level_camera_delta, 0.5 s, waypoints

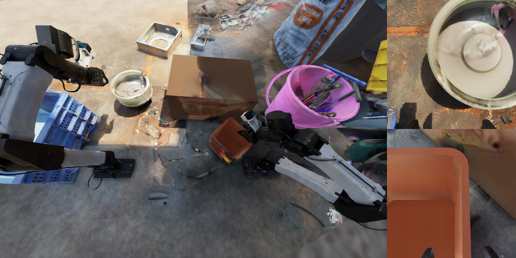R 271 559 241, -47 75 47, 70 0 71, 42. L -396 445 417, -2 85 53, 100 4 -2, 50. Camera 710, 4 92 39, 100 -5 0

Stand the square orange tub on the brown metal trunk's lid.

R499496501501501503458 L500500500500500500501
